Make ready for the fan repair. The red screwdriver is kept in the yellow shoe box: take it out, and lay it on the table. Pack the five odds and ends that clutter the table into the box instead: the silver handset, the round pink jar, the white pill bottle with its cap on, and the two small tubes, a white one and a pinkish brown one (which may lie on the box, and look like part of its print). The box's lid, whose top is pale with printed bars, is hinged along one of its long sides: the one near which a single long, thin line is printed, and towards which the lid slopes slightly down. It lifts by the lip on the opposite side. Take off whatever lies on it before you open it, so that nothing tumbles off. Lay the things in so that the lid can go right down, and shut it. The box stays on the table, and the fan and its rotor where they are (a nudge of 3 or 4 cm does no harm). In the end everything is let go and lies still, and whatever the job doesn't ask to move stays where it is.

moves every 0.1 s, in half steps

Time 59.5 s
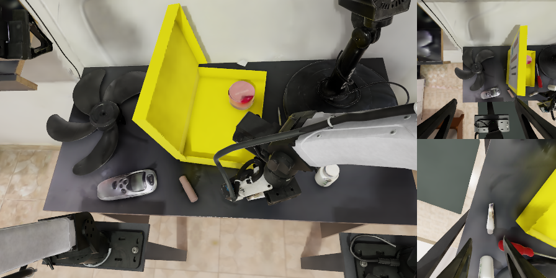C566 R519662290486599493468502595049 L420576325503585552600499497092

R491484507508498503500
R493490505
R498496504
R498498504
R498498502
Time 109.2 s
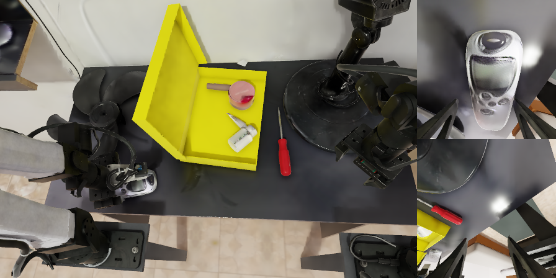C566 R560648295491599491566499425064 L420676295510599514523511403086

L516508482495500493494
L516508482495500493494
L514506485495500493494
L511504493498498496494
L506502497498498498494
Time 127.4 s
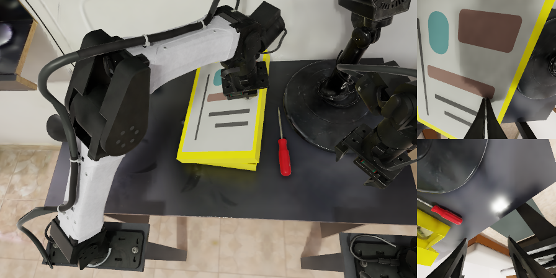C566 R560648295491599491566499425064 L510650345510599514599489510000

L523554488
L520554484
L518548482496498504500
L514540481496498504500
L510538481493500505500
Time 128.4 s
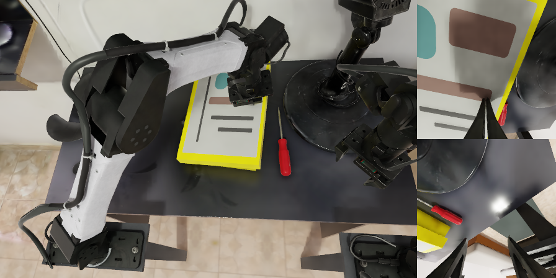C566 R560648295491599491566499425064 L513659346511598515599488511000

L506532479493500505500
L506526479495500506500
L508520481
L508518481
L508518481
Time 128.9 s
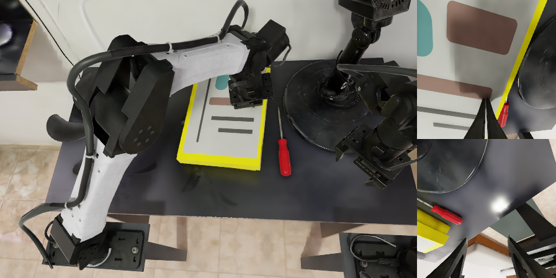C566 R560648295491599491566499425064 L514661345510599513599488511000

L506516485
L501512490
L498506498
L498504498
L498504498
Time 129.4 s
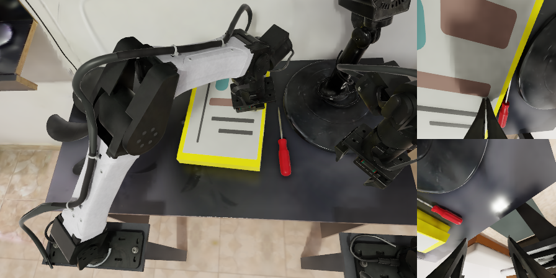C566 R560648295491599491566499425064 L515662344509599512599489511000

L498504500
L498504500
L498504500
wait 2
L498462498
L496422498
L502384502
L514350516511500489500
L516328518516500484500
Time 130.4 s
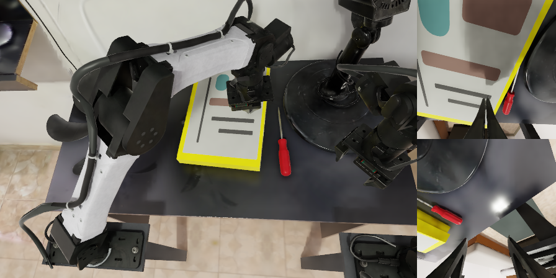C566 R560648295491599491566499425064 L511655339501600504599499512000

L520350522518500482500
L518340520520500480500
L514376516516500484500
L512402515516500484500
L514420516516500484500
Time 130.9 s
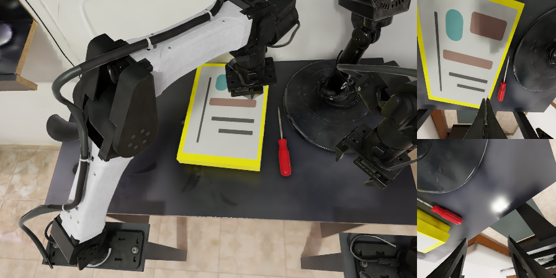C566 R560648295491599491566499425064 L511642340503600506599496512000

L511428513514500485500
L511428511513500487500
L511428511513500487500
L511434511513500487500
L507448509509500489500
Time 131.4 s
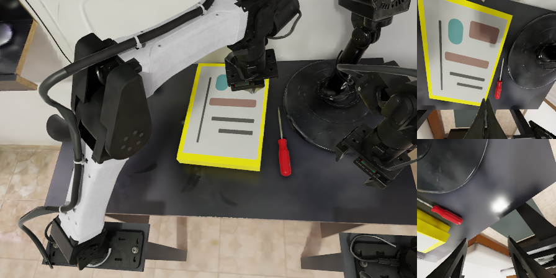C566 R560648295491599491566499425064 L512637341507599510599492512000

L504472504505500494500
L500496500
L498508500
L498508500
L498508500
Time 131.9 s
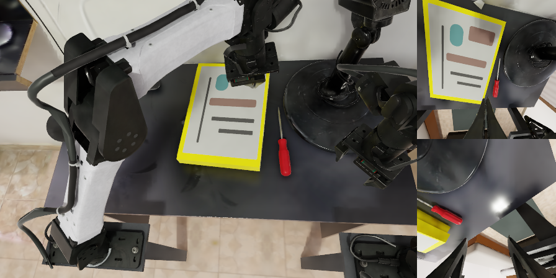C566 R560648295491599491566499425064 L513632342509599513599489511000

L498508500
L498508500
L498508500
L498508500
L498508500
L500508500
L500508500498500502540
L500508500498500502540
L500508500500500502540
L500508500500500500540
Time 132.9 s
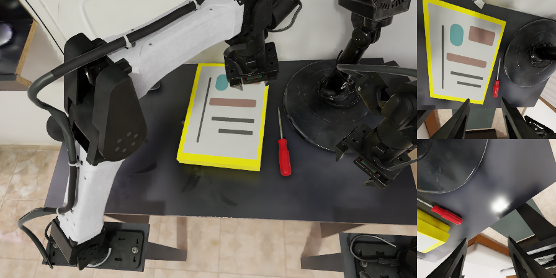C566 R560648295491599491566499425064 L513632342509599512599489511058

L500508500500500502540
L498508498498500502523
L500506500498500502508
L500506500
hold
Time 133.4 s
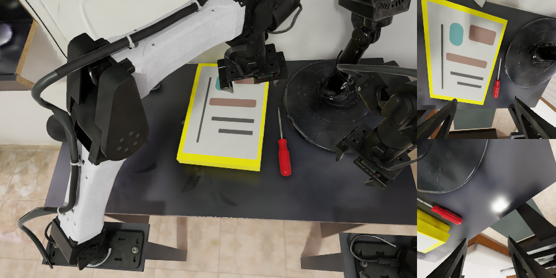C566 R560648295491599491566499425064 L513633341508599512599490511090

hold
L502494502
L500496500
hold
hold
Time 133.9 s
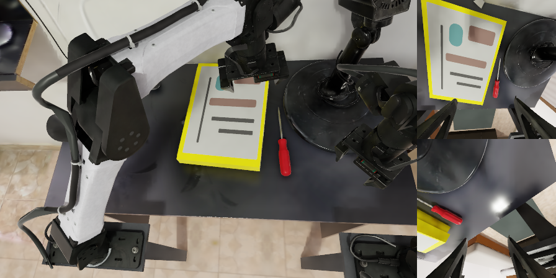C566 R560648295491599491566499425064 L513633342509599512599490511090

hold
hold
hold
hold
hold
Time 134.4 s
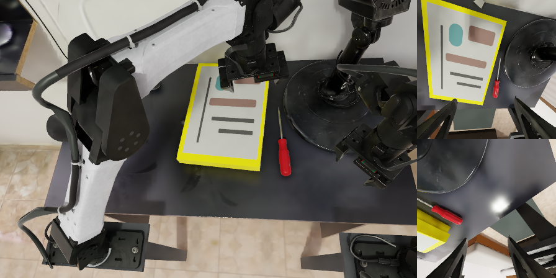C566 R560648295491599491566499425064 L513633342509599512599490511090

hold
hold
hold
hold
hold
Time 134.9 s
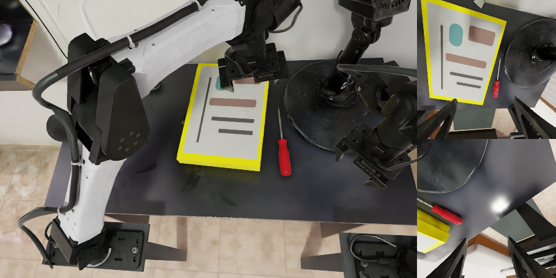C566 R560648295491599491566499425064 L513633342509599512599490511090

done
